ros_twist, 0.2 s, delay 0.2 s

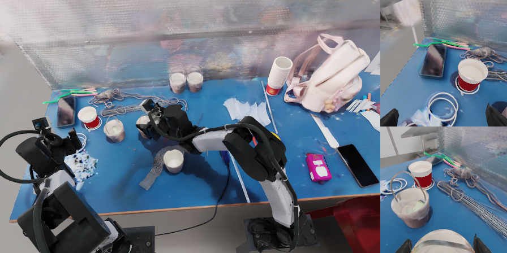R 407 185 114, 54 79 -28, 82 -57 -2, 60. L 339 461 153, 90 25 -37, 27 -96 1, 88. Camera -95 36 828, 54 -2 -84, -7 -100 -1

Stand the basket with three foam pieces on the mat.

right_twist: {linear: {x: -0.003, y: 0.004, z: -0.024}, angular: {x: 0.00, y: 0.00, z: 0.02}}
right_gripper: {position: 0.058}
left_twist: {linear: {x: 0.000, y: 0.000, z: 0.000}, angular: {x: 0.00, y: 0.00, z: 0.00}}
left_gripper: {position: 0.087}
